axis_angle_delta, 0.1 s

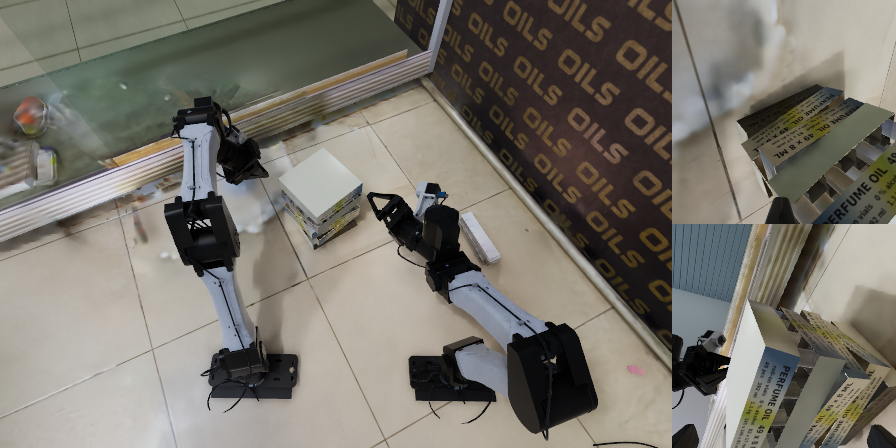R 336 -55 188, 75 60 -27, 2 -43 -90, 95. L 444 227 164, 17 -52 -83, 33 -76 55, 0. Camera -112 46 927, 48 0 -88, 1 -100 1

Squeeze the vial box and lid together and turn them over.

right position: -0.6 2.9 0.9; rotation: 0.96 -0.28 -0.06 16.3
left position: 1.8 -2.3 -1.2; rotation: -0.89 0.38 0.23 10.8; gripper: 0.0
